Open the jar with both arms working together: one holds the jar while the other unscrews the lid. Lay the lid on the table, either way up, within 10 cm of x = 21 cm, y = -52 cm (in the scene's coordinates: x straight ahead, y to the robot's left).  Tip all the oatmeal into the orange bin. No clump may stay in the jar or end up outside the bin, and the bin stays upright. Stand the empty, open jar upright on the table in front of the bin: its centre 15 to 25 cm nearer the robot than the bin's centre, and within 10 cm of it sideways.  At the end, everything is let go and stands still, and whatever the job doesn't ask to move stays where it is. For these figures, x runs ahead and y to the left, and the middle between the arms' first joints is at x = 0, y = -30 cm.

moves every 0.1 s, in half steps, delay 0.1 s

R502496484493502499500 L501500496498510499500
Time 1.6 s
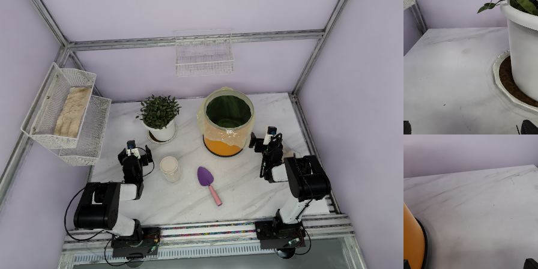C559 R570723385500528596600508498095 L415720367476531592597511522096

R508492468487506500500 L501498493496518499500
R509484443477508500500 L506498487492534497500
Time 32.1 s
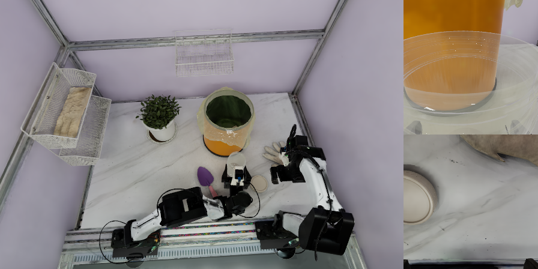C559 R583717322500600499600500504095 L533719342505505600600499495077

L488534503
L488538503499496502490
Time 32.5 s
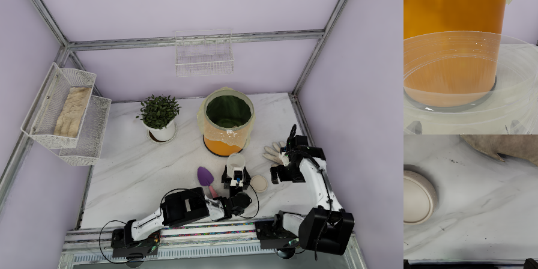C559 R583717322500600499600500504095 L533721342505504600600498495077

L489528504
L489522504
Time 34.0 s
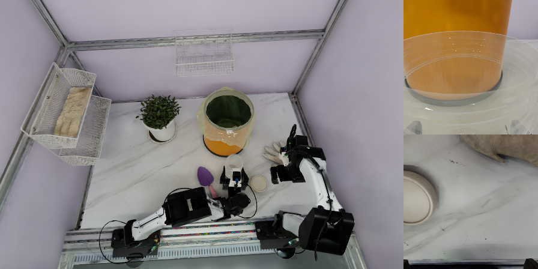C559 R583717322500600499600500504095 L531725343503505600600499497077

L501500498500500500520
L501500498500500500518
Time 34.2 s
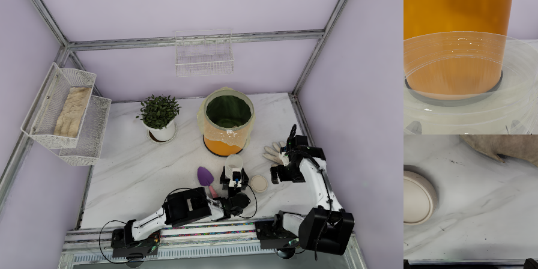C559 R583717322500600499600500504095 L531725343503505600600499497086

hold
hold
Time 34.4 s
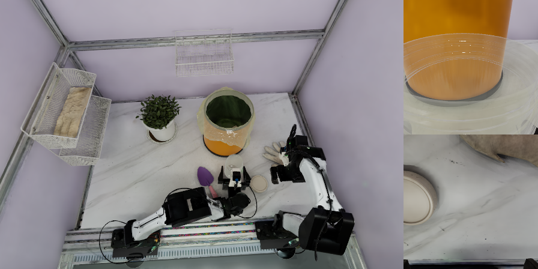C559 R583717322500600499600500504095 L531725343503505600600499497095

hold
L502496484
L502492468
L499482446496506502500
L500470426493512502500
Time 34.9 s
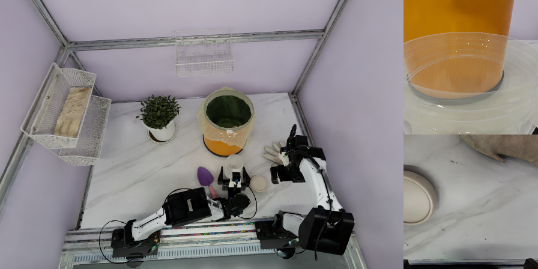C559 R583717322500600499600500504095 L530726341503505600600499497095

L501452424493514499500
L504444450495508493500
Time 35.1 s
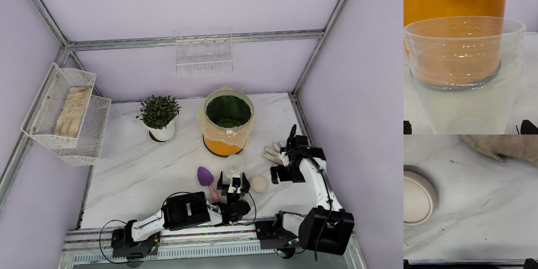C559 R583717322500600499600500504095 L530726335507507599600502493095

L500432444489514494500
L496430428484524500500
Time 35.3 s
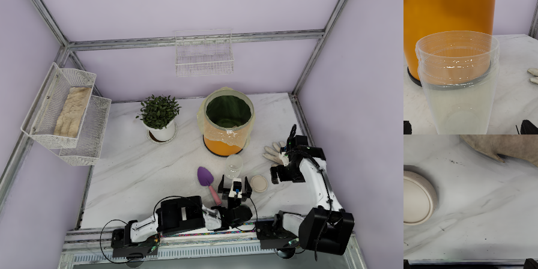C559 R583717322500600499600500504095 L531722330511508599599499489095

L493442444485522503500
L504458462490516500500
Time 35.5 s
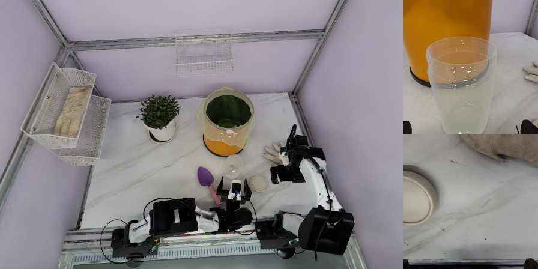C559 R583717322500600499600500504095 L530717325515511598599499485095

L503490487495508503500
L498508499497504508500
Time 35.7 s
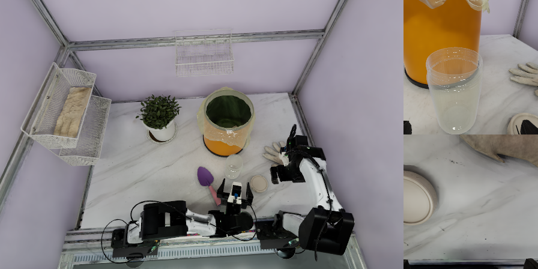C559 R583717322500600499600500504095 L531713322519513597598496481095

L500504500496504505500
L500502500496504505500
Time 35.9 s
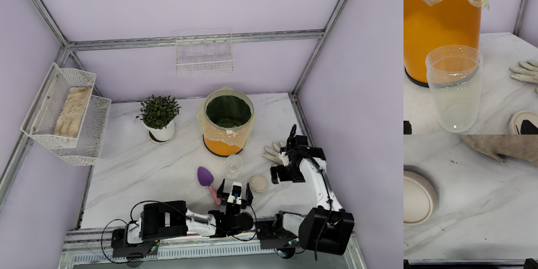C559 R583717322500600499600500504095 L531713321520514597598498481095

hold
L499494502
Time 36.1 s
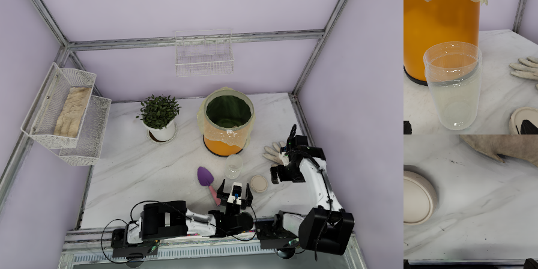C559 R583717322500600499600500504095 L531715321520515597598499480095

L499490502
L499488502
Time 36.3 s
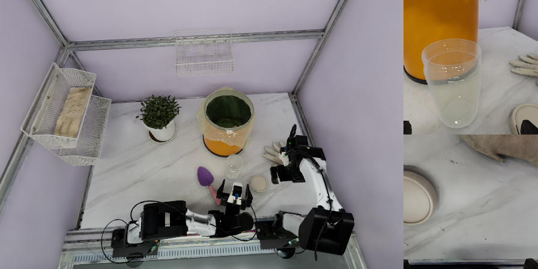C559 R583717322500600499600500504095 L531715321521516597598501479095

L499486502
L499488502
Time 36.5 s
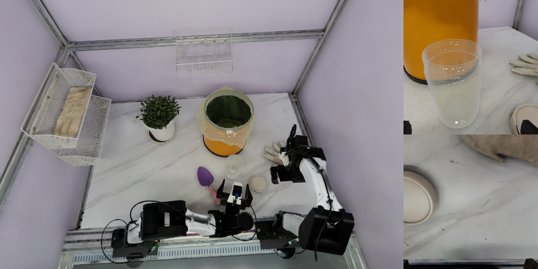C559 R583717322500600499600500504095 L531715321521516596598500479095

L499494502
hold
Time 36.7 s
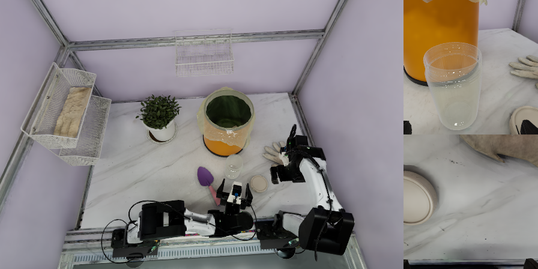C559 R583717322500600499600500504095 L531714321521516597598499479095

hold
hold
